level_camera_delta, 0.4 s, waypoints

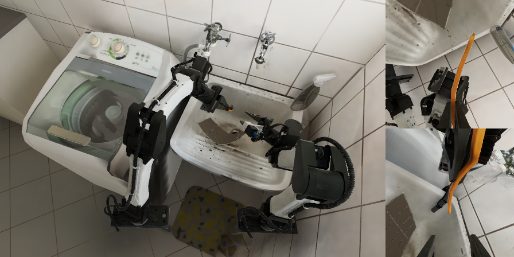R 197 716 433, -68 13 72, 42 -74 53, 38. L 123 678 451, 80 58 -18, 48 -42 77, 4. Camera 1140, -1 88 48, 100 1 0

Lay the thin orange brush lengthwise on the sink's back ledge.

R450508546504482514499 L500500500500500500496
